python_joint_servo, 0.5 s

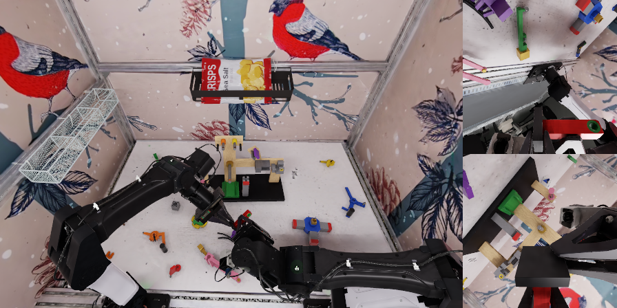R joints 82 70 47 -15 55 -92, 185 -19 212, 88 32 -36, 8 64 76, 14. L joints -34 89 77 -64 49 -64, 185 21 204, -31 -70 -64, 49 -69 53, 8. Camera -120 -6 802, 70 4 -72, 3 -100 -2
right.servo_j([1.424, 1.218, 0.813, -0.267, 0.961, -1.612])
right.gripper.move(0.014)
left.servo_j([-0.600, 1.561, 1.352, -1.120, 0.852, -1.115])
left.gripper.move(0.008)

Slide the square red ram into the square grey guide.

right.servo_j([1.448, 1.210, 0.824, -0.341, 0.996, -1.563])
right.gripper.move(0.031)
left.servo_j([-0.600, 1.561, 1.352, -1.120, 0.852, -1.106])
left.gripper.move(0.000)
